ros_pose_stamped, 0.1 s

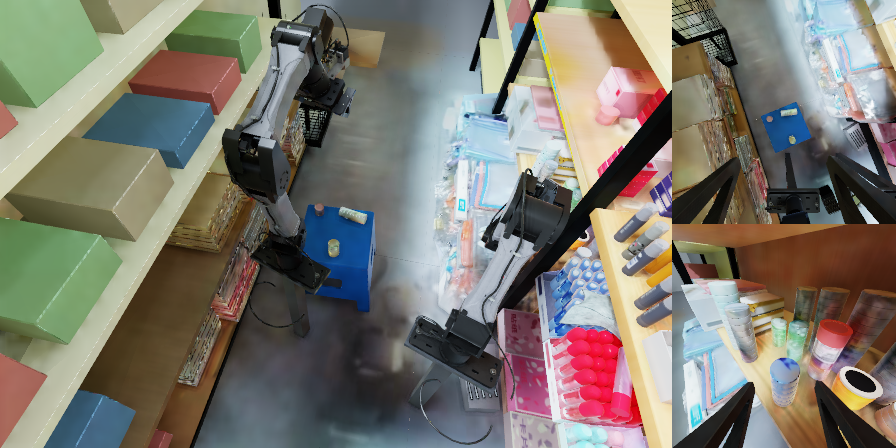R 477 -295 553, 89 -41 -19, -41 -91 5, 65. L 277 273 784, 50 -1 -87, 0 -100 2, 92. Camera -384 -143 1321, 53 31 -79, 52 -85 0
right_pose: {position: {x: 0.4771, y: -0.2949, z: 0.5527}, orientation: {x: 0.758, y: -0.148, z: 0.617, w: 0.152}}
right_gripper: {position: 0.0653}
left_pose: {position: {x: 0.2769, y: 0.2726, z: 0.7838}, orientation: {x: 0.966, y: 0.003, z: 0.257, w: 0.007}}
left_gripper: {position: 0.0920}

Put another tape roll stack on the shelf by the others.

right_pose: {position: {x: 0.4590, y: -0.2644, z: 0.5678}, orientation: {x: 0.765, y: -0.089, z: 0.618, w: 0.159}}
right_gripper: {position: 0.0660}
